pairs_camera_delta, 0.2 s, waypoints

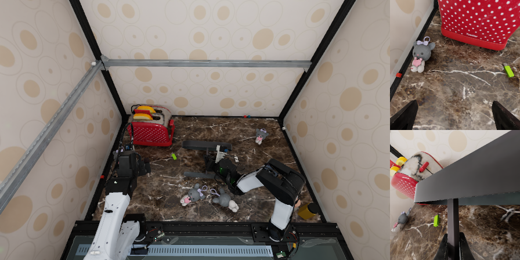R 62 148 923, -54 -45 71, 73 18 66, 12. L -282 162 798, -20 -11 97, 97 -18 18, 94. Camera 893, 2 -65 -76

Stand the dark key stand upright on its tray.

R: position x=-1 y=-27 z=-28 rotation rx=+0.3 ry=-0.1 rz=+0.5 grip=-12 | L: position x=-2 y=-9 z=-6 rotation rx=+1.7 ry=-0.7 rz=+0.0
